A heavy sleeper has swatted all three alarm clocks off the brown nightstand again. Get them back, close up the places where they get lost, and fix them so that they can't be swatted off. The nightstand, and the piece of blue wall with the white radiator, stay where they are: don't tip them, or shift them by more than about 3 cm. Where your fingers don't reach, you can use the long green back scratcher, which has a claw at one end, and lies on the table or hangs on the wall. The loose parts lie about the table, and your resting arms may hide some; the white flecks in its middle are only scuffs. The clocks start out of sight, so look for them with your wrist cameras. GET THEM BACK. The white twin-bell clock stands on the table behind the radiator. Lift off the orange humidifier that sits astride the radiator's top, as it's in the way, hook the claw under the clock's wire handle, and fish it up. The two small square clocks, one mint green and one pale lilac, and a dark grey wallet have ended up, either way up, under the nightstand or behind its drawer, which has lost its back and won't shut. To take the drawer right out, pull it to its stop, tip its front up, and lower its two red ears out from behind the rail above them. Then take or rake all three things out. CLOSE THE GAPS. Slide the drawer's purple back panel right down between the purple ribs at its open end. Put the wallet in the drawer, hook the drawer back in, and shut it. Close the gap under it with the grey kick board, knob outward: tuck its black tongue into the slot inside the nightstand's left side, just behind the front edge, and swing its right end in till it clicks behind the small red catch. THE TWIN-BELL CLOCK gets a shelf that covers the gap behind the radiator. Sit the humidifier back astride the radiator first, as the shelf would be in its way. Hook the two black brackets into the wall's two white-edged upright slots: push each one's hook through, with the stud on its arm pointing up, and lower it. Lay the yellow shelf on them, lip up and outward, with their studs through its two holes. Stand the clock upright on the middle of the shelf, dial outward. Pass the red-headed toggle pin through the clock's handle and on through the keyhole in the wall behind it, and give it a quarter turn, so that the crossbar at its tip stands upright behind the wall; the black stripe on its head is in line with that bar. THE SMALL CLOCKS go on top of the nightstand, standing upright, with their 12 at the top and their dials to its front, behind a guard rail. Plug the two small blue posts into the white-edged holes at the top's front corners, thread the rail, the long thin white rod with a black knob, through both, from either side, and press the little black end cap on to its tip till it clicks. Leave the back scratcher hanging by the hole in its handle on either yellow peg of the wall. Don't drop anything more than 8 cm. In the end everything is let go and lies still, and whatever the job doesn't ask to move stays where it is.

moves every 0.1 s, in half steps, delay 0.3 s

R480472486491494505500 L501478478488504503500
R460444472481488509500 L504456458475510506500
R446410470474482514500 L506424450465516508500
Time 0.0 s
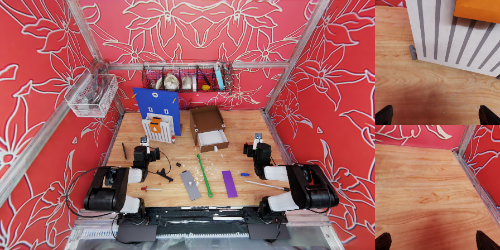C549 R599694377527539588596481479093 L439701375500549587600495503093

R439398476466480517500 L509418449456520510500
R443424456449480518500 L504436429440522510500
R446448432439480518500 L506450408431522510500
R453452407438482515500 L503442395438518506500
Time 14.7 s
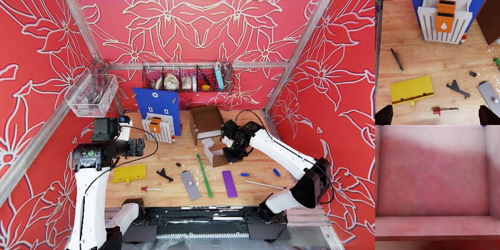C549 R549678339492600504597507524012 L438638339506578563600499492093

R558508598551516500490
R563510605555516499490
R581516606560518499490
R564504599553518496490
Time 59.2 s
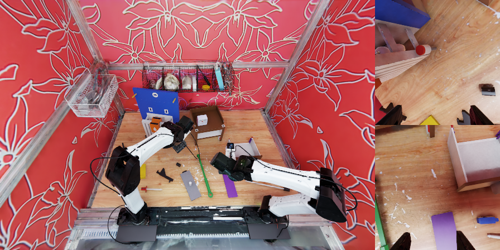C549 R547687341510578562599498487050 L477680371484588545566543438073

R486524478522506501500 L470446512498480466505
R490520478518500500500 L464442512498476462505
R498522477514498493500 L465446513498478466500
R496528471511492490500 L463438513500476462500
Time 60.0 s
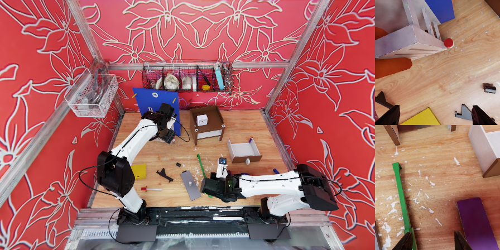C549 R534695330501568573600507493046 L464670375495592539586524455078

R482538449511478492500 L475442521507482466500
R487532461510482493500 L477448520507484470500
R499528473511486492500 L484456525507488475500
R508524479511490490500 L490470531505490480500
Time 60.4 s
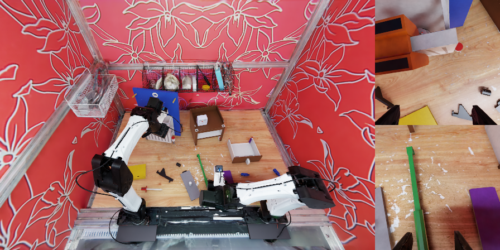C549 R530699323494567574600507501046 L457664377501592540593514465078

R512524479510490487500 L488478534506492483500
R517520483509490486500 L490486535502492486500
R520516490510492487500 L493492530502494486500
R520516494510494487500 L495488531504494486500
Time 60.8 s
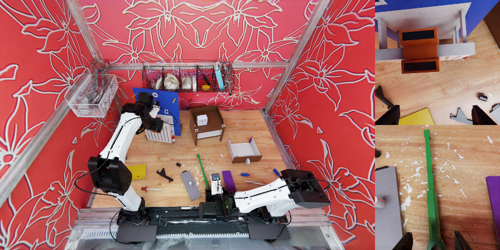C549 R525704315485567573599507514046 L452658381506590544596506474078

R520514496510494487500 L494488526503496488500
R521514497511496485500 L495486529505496489500
R521514497509496485500 L495486529505496489500
R523514498509496485500 L495490524503496488500
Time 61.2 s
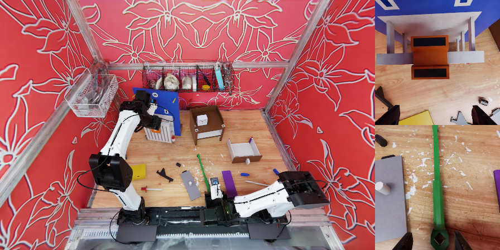C549 R524706312481567572598507519046 L449658384506590544597504478078

R522510504510498487500 L499490522503496488500
R523508507510500487500 L503490517502498490500
R526508510510500487500 L505490513504500491500
R526508510510502487500 L505492513504500491500
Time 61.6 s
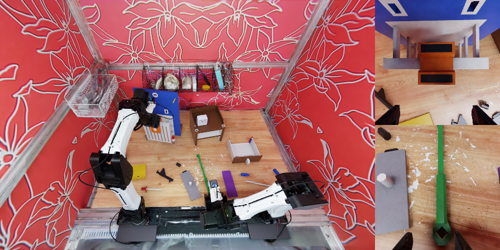C549 R523707310480567572597505522046 L448657386506589545598503479078

R526506510510502487500 L506492511504500491500
R526506510510502487500 L505492513503500493500
R524504511510500489500 L503492512503500495500
R518502508506500492500 L502496510
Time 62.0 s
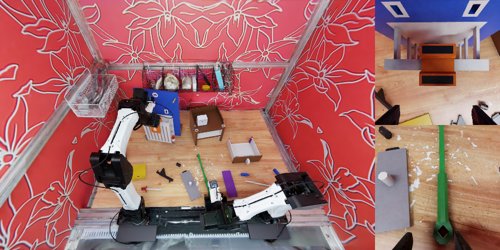C549 R523707309480566572597505523046 L448657387507589545598502480078

R511500505503500495500
R504498502
hold
hold
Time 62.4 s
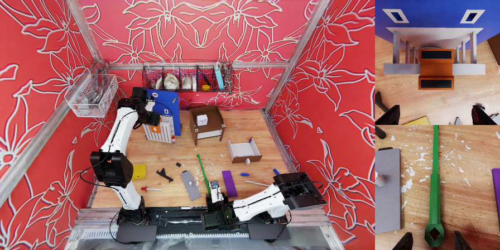C549 R526708310482565574597501522046 L448656388510588546598499480078

hold
hold
R483510517498498504500
R475518530500496504500
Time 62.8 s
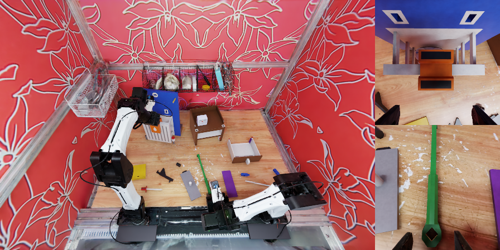C549 R526708310483564575597500522046 L448656388510588546598499480078

R467526538499496506500
R465528532497492505500
R463524522497492507500
R473520516496492505500
R481520511496494503500
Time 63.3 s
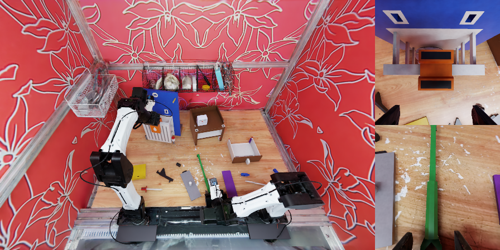C549 R525710315484564575598499522046 L448656388510588546598499480078

R491520509495498502500
R497522507
R498522508496500500500
R500522509
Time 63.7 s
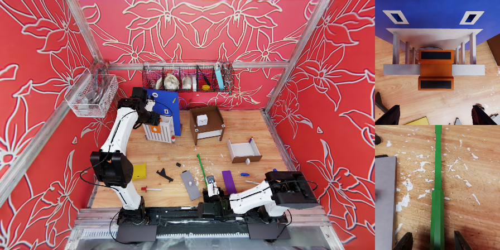C549 R523712319482563576597500523046 L448656388510588546598499480078

R497520505
R496514503495498502500
R492512498495498502500
R493510497495498502500
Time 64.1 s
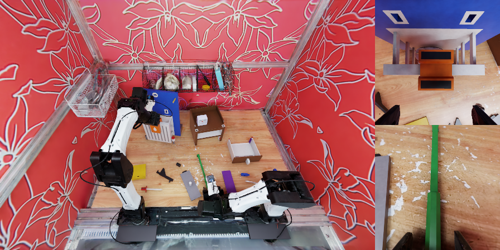C549 R524714321484563576597498522046 L448656388510588546598499480078

R493510497493498501500
R493510497495498502500
R495508497495498502500
R495506497
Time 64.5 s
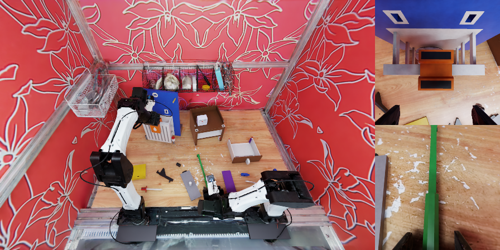C549 R524715321484563576597498522046 L448656388510588546598499480078

R498502499
hold
hold
hold
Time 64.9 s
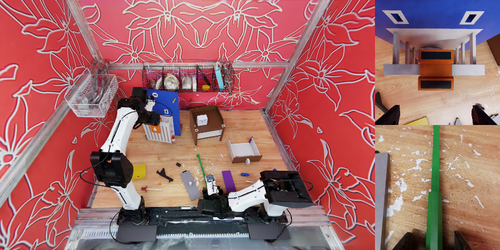C549 R523716321483564575597499523046 L448656388510588546598499480078

hold
R503502499498500499460
R503502499498500499460
R503502499499500497474
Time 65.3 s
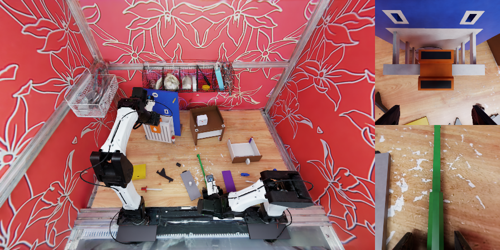C549 R523716321482564575597500523046 L448656388510588546598499480078

R502506496498500499485
R502506496498500499485
R502506496498500499485
R502506496
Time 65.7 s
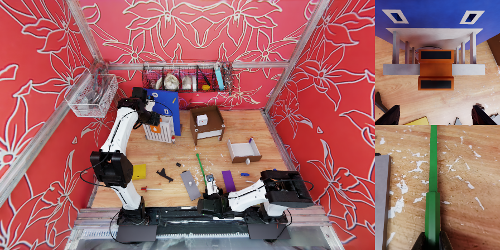C549 R523715321482564575597500523016 L448656388510588546598499480078

R502506496
R502506496
R502506496
R502506496
R502506496
R502506496
R502506496
R502506496
R502506496
R502506496
R502506496
R502506496
R503480493494494493490
R503456488493488486490
R523446508491492487490
R535438534494498495490
R546448548495502497490
R553456551497502501490
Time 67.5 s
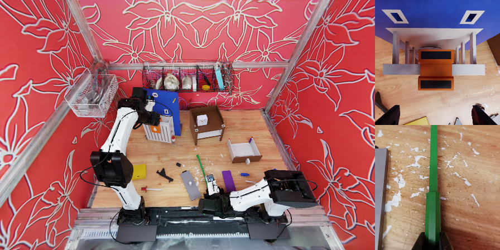C549 R525714320483567572596496526016 L448656388510588546598499480078

R555464548499500502490
R547462546502500505490
R523468531504498506490
R511476529506498505490
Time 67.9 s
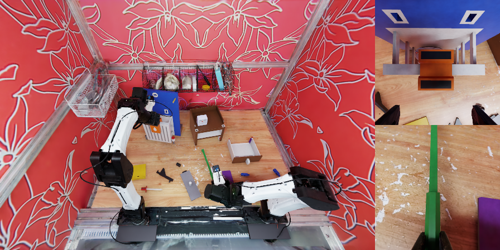C549 R533707327485571569597498522016 L448656388510588546598499480078

R508486530506500505490
R511486538507502508490
R503478537508502511490
R491474529510500511490
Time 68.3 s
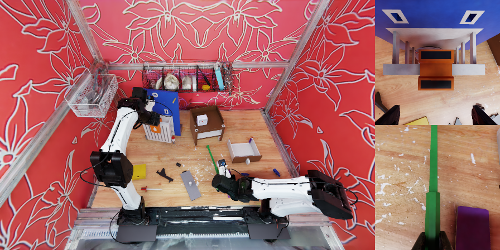C549 R539705332486572568598499521016 L448656388510588546598499480078

R486476525508500511490
R487482523509502509490
R493486523508504506490
R495490524508504506490
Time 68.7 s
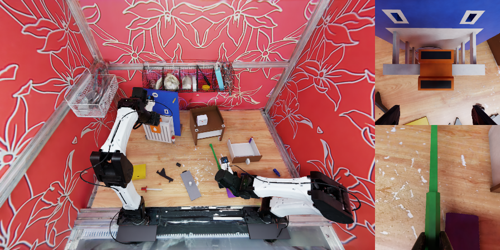C549 R543706336487572568598499519016 L448656388510588546598499480078

R497492525507504503490
R493490523506504505490
R489486519508502506490
R486482516510502507490
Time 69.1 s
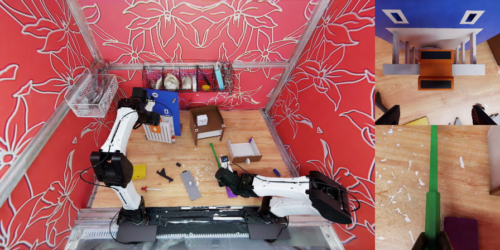C549 R544706338488572568598499518016 L448656388510588546598499480078

R486480516509502509490
R487480514508502506490
R488480512508502506490
R490482513508502506490
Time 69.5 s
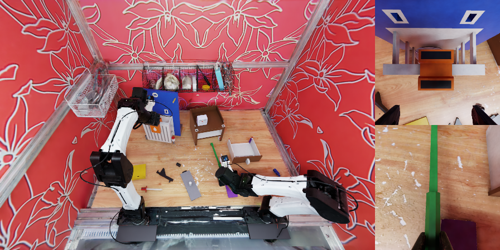C549 R544707339489573568598498517016 L448656388510588546598499480078

R492484512506502505490
R493486510507502503490
R497488507
R497490505
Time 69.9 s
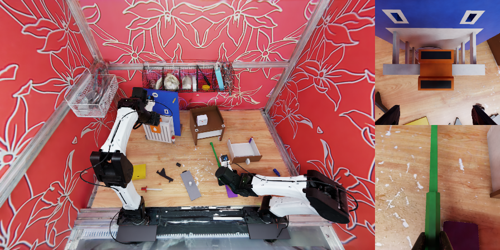C549 R543707339488571569598500517016 L448656388510588546598499480078

R498494504
R497494501
R497496501
R497496501
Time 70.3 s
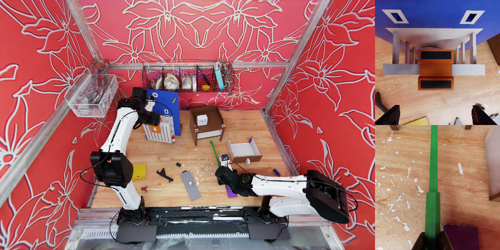C549 R543706340488570571599500517016 L448656388510588546598499480078

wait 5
R491496509499496502490
R483490518500492504490
R481492531500492504490
R481496535500494504490
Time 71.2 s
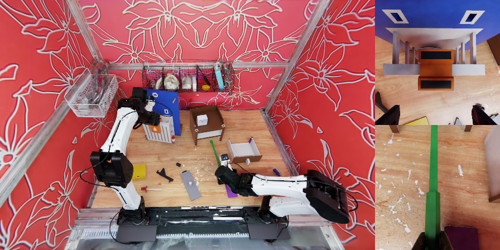C549 R543705341488569571599500516016 L448656388510588546598499480078

R486506535
R485502542503496504490
R474482550507496510490
R464464558513496515490
